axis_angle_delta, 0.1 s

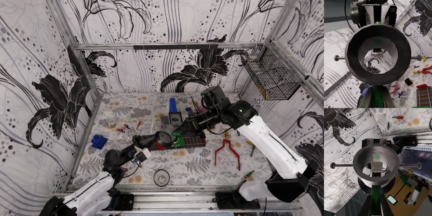R 172 -2 383, -19 87 -45, -54 -48 -70, 14. L 195 83 309, 39 -87 29, -53 -48 -70, 14. Camera -129 58 897, 64 0 -77, -1 -100 -1

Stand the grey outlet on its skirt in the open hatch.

right position: 0.0 0.0 0.0; gripper: 0.0
left position: 0.0 0.0 0.0; gripper: 2.8
